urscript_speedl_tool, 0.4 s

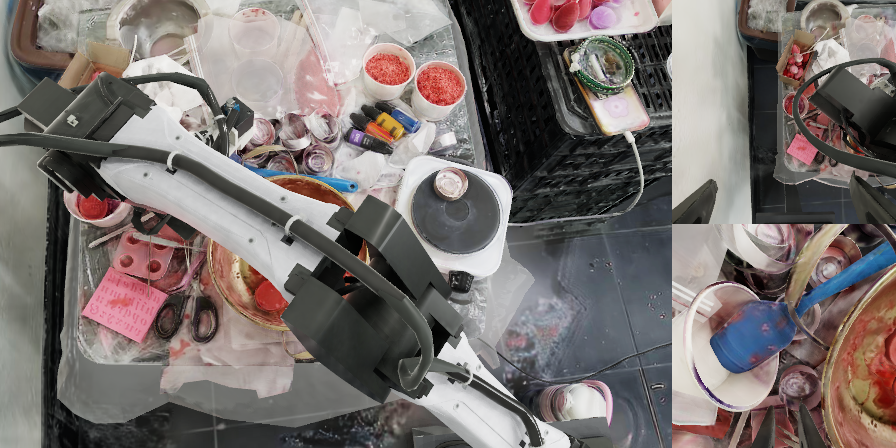R -127 631 224, 17 97 19, 77 -1 -63, 14. L -282 361 144, -2 88 47, 100 -2 9, 92. Camera 678, 5 95 30, 100 -5 0

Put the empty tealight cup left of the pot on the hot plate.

speedl(in_tool([-0.012, -0.004, 0.041, 0.00, 0.00, 0.00]), a=5) # right
rq_move(217) # right
speedl(in_tool([0.000, 0.000, 0.000, 0.00, 0.00, 0.00]), a=5) # left
rq_move(0) # left
